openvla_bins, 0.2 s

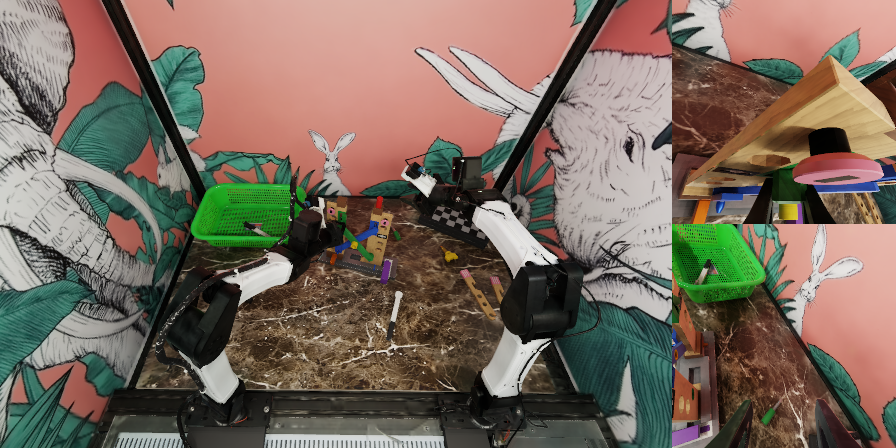R 208 -89 866, -63 -14 76, 51 -82 27, 45. L 11 9 883, 53 -32 78, 76 -23 -61, 20. Camera 879, 1 -64 -77

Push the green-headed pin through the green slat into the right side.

126 137 148 120 131 148 120 128 128 128 128 128 128 0
